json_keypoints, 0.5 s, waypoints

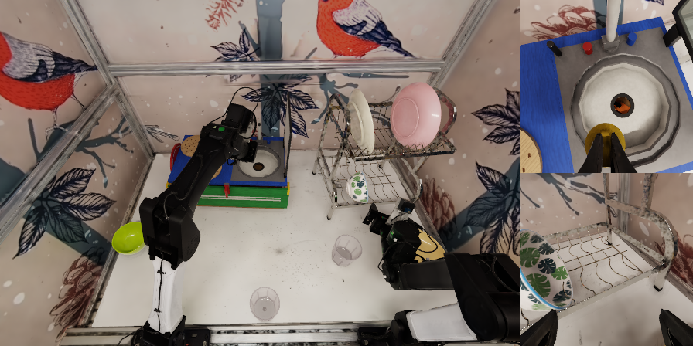R 350 -365 111, 91 -33 -24, -36 -93 -7, 90. L 515 108 227, 56 -17 -81, -29 -96 0, 8. Camera -48 61 797, 64 0 -77, -1 -100 -1
{"right": {"points": [240.6, -325.6, 139.6, 369.8, -314.0, 114.5, 330.3, -416.8, 107.0]}, "left": {"points": [447.8, 128.3, 324.2, 511.2, 94.5, 227.1, 519.2, 120.9, 227.0]}}

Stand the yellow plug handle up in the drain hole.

{"right": {"points": [240.7, -325.6, 139.8, 369.8, -314.0, 114.7, 330.4, -416.9, 107.2]}, "left": {"points": [464.5, 96.9, 284.1, 529.3, 66.4, 187.3, 535.5, 85.8, 187.5]}}
